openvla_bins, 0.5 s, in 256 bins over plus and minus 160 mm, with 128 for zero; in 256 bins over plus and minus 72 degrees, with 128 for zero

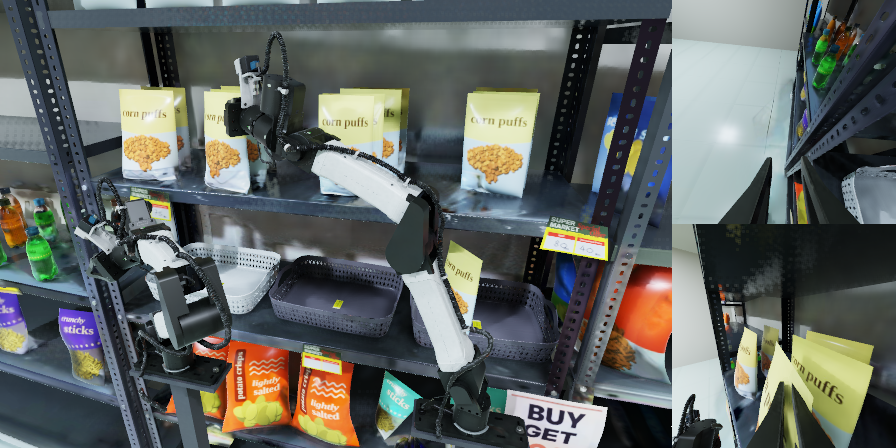R -215 -249 850, -60 -50 63, 79 -25 55, 7. L -559 104 949, -87 33 38, 20 -47 86, 30. Camera 675, 0 -91 -40

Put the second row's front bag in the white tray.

128 124 126 128 128 127 0 128 128 128 128 128 128 81
